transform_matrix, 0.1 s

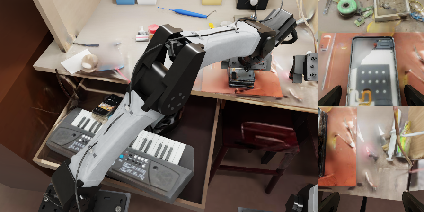R 375 -315 91, 51 0 -86, 0 -100 0, 91. L 476 -155 40, 62 0 -78, -1 -100 -1, 91. Camera -85 -5 560, 57 14 -81, 14 -99 -8
right matrix: 0.858 -0.002 0.513 0.375 -0.001 -1.000 -0.003 -0.315 0.513 0.002 -0.858 0.091; gripper: 0.091
left matrix: 0.781 -0.007 0.624 0.476 -0.010 -1.000 0.001 -0.155 0.624 -0.007 -0.781 0.040; gripper: 0.091

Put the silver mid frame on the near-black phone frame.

right matrix: 0.859 -0.002 0.512 0.375 0.000 -1.000 -0.003 -0.315 0.512 0.003 -0.859 0.090; gripper: 0.092
left matrix: 0.758 -0.008 0.653 0.475 0.016 -0.999 -0.031 -0.151 0.652 0.033 -0.757 0.076; gripper: 0.092
